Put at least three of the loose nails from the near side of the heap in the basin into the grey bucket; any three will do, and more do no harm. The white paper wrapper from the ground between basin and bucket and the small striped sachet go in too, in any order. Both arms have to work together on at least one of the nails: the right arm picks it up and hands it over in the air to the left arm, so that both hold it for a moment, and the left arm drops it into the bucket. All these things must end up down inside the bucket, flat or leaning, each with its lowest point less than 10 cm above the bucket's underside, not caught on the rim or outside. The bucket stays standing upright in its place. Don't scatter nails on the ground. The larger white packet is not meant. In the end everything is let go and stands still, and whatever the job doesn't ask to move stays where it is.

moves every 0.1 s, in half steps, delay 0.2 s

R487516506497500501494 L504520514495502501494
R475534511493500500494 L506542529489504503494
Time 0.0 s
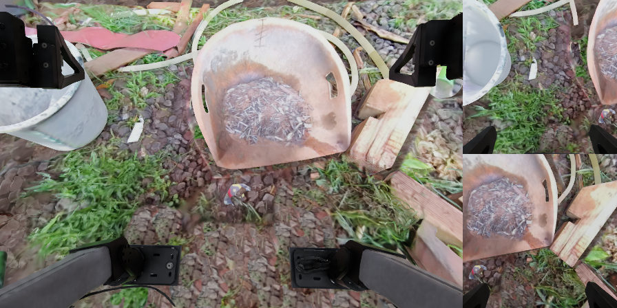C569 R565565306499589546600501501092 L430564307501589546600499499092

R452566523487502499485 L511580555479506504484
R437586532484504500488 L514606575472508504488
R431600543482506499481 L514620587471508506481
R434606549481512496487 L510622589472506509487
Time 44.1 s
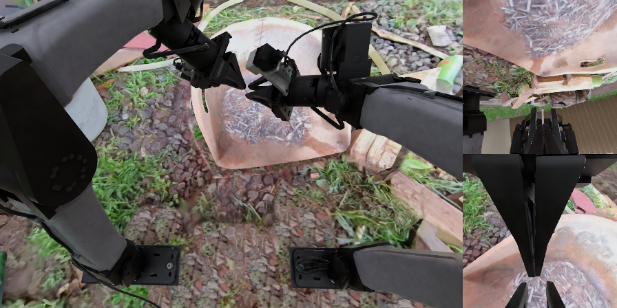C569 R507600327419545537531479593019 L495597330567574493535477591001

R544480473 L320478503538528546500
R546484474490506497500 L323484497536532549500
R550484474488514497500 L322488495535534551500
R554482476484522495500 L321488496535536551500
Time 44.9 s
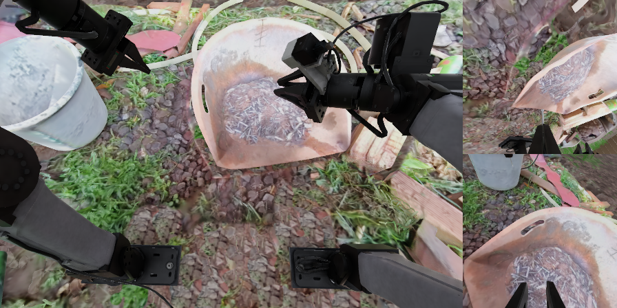C569 R521591322424546546541480589019 L445591334538591515559463571001

R573504483469540493500 L320486498524536554500
R575500484470542492500 L320488498513536557500
R575494484472542493500 L319494495505534559500
R576488485473542491500 L318510493493534559500
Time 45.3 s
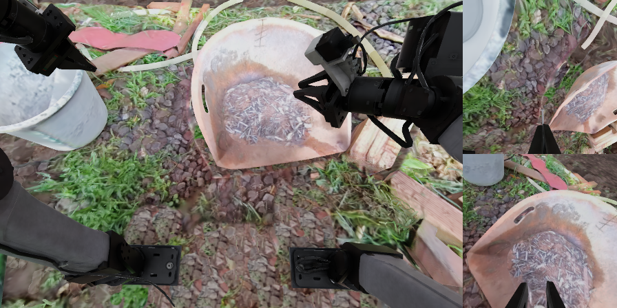C569 R531591319433553553556488582019 L418587334521594526574467558001

R575488484472542493500 L318534485484532558500
R576488482472542493500 L335564481475528550500
R575492479472542493500 L352578482471526541500
R576492478472542493500 L392604494466522522500
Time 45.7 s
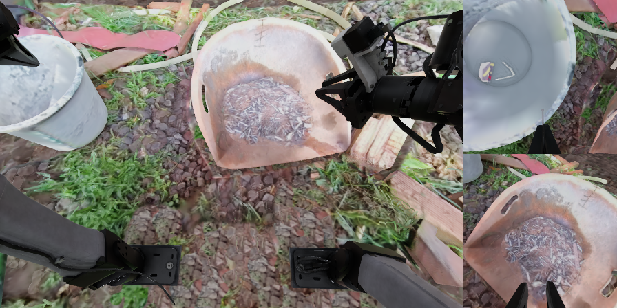C569 R541588318445559559569493572019 L393587331501597526586487549001

R574490477474542494500 L421628504464516506500
R572490477475540492500 L449644507461512495500
R567492477476538493500 L465648505462508489500
R559492479478534494500 L471642502474506496500
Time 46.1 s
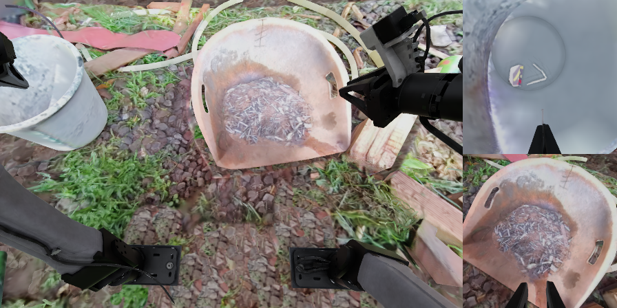C569 R552585315458566562582498558019 L383606330501600508591495542001

R553494480480532495500 L472634500485504503500
R543496482481526496500 L474630496491502507500
R540498484484524495500 L473628503495502509500
R531500486486518496500 L470608508497502510500
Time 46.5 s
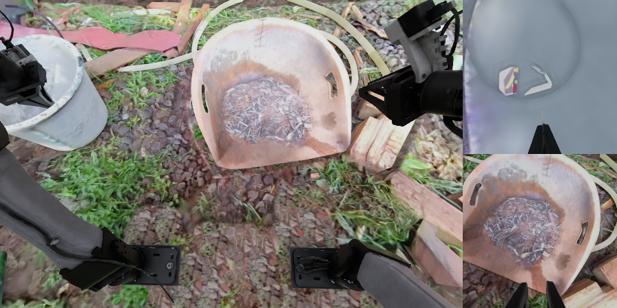C569 R558584314466570563587499549019 L383624329506600500591495541001

R525502489488516497500 L470592508497502510500
R521500492490512497500 L472568504496502507500
R517500494490512497500 L479554497494502506500
R517500494490510497500 L481544493492502505500
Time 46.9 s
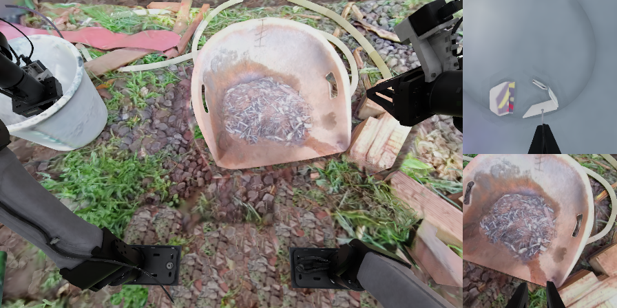C569 R559584313468572562589500546019 L382631331504600502591495541001

R516500496492510498500 L484542488491502504500
R515502495492510498500 L485540486489502503500
R514504496492508498500 L486540485489502503500
R508506498494506499500 L488536486489500503500
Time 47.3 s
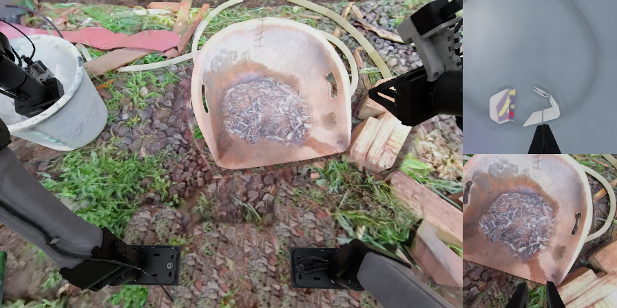C569 R560583312470572562590500544019 L381632332503600504591496541001

R505504499 L491526488492500502500
R503504499 L494510494
hold
hold
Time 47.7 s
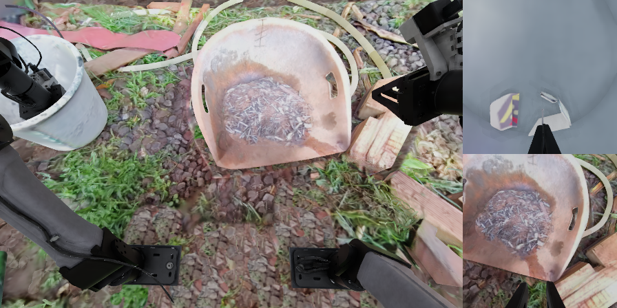C569 R562584312472574561591500541019 L379637330502600499591498541001

hold
hold
hold
L502496501500500500525
L502492501500500500525
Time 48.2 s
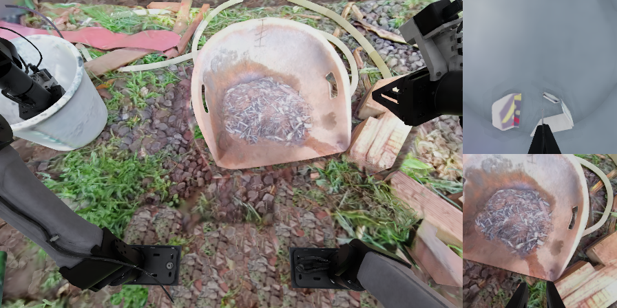C569 R562584312472575560591501541019 L379637330502600499591499541004

L502464501500500500517
L502438501
L502388501
L504350498
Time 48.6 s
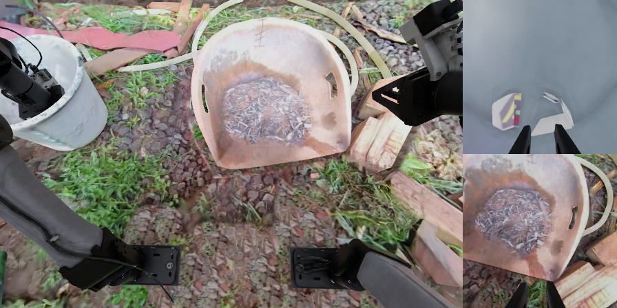C569 R562584312472575560591501541019 L379636330502600499591499541025

L508326491509500505500
L515324479515500509500
L533338468519500511500
L537336477527500518500
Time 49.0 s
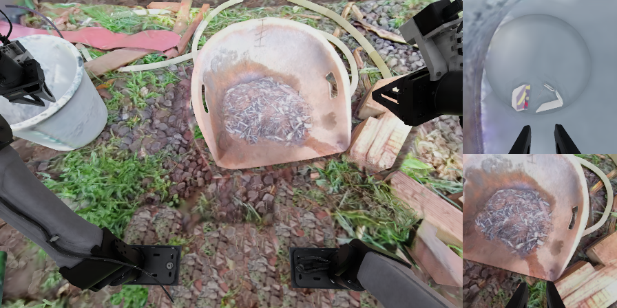C569 R562584312472575560591501541019 L377616334498600505591500541025

L570358488526508515500
L600390492517514510500
L642440496506520501500
L662470501500520496500
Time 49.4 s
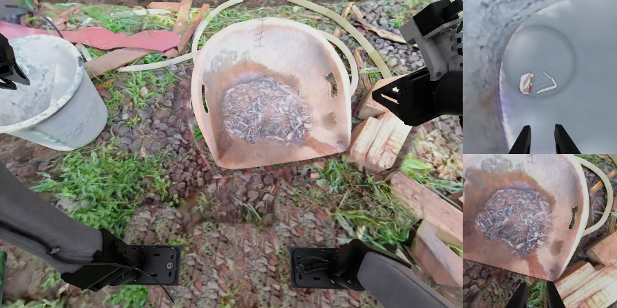C569 R562584312472575560591501541019 L386595332490598517593503536025

L666486494499518495500
L662482493500516496500
L659478494504514498500
L655476497506514497500
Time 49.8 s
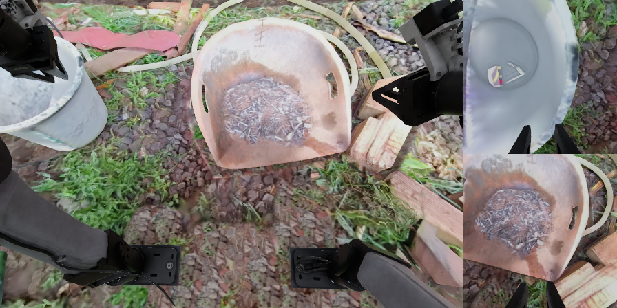C569 R562584312472575560591501541019 L409596332496599514598501522025

L656480495505512496500
L654480496505512496500
L654484496503512495500
L654488496503512495500
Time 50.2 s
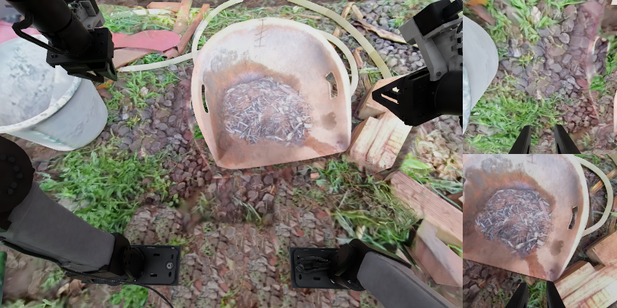C569 R562584312472575560591501541019 L435596333499599512600500508025

L652496494501514494500
L652504499500516493500
L651516503497518494500
L653526504497520494500
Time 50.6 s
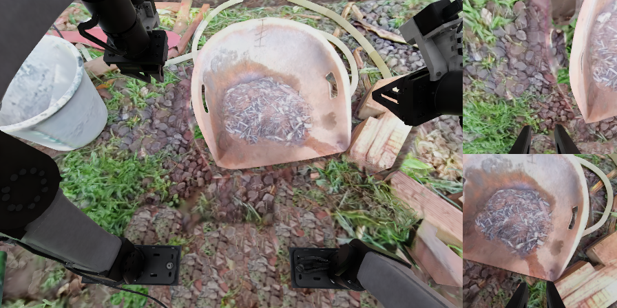C569 R562584312472575560591501541019 L463598332503599511600498493025

L650540502496522495500
L645552502497524498500
L631572506498528499500
L620590508498532499500
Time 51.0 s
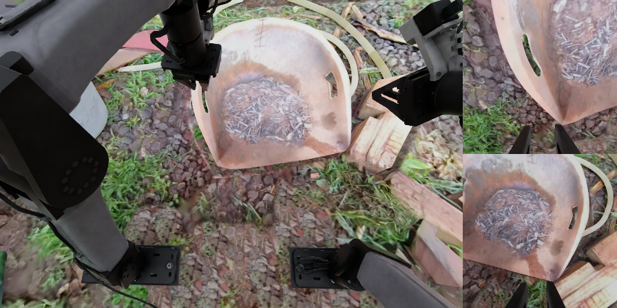C569 R562584312472575560591501541019 L486608331502600505597499476025

L602596509499536497500
L591596512499538497500
L569586513503528495500
L553582513504518493500
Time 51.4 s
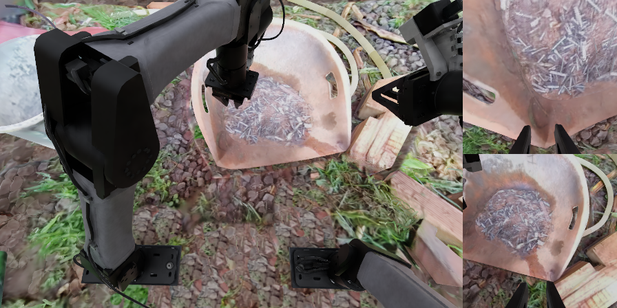C569 R562584312472574561591501541019 L498623330500600500593500462025

L538562511506510494500
L528552507504506493500
L524532503503504495500
L522516499503504495500
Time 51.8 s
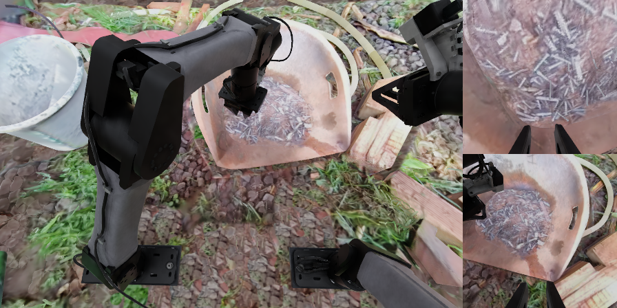C569 R562584312472574561591501541019 L502635332501600501590500457025

L520506498500504496500
L517504494
L517504491
L517502491
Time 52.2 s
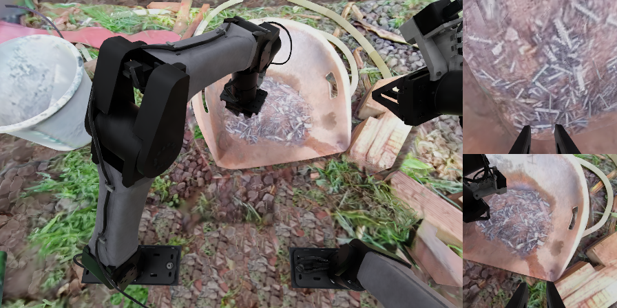C569 R562584312472574561591501541019 L503637333501600502590500457025

L516502493
L510502494
L505502499
hold
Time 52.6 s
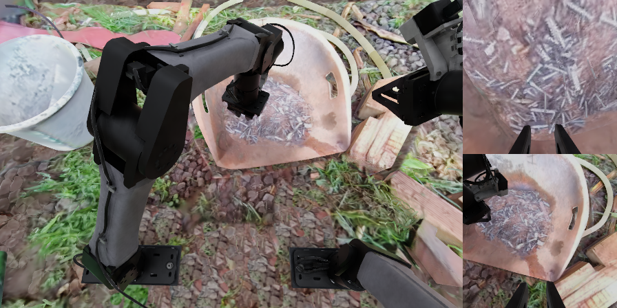C569 R562584312472574561591501541019 L504637332501600502589500455025

hold
hold
L503512502
L506522506
L505528508
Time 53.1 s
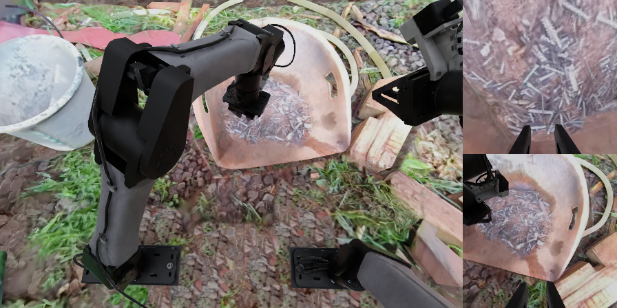C569 R562584312472574561591501541019 L505638332502600502589499455025

L504524505
L504518505
L502516504
L501518503
